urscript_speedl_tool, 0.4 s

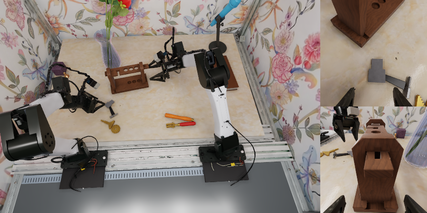R -60 755 610, -96 17 -23, -23 -1 97, 77. L -308 770 444, 53 73 43, 75 -17 -64, 54. Camera 829, -1 88 47, 100 1 0

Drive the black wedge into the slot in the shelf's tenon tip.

speedl(in_tool([0.000, 0.000, 0.000, 0.00, 0.00, 0.00]), a=5) # right
rq_move(43) # right
speedl(in_tool([0.001, 0.000, 0.001, 0.01, 0.00, 0.00]), a=5) # left
rq_move(108) # left
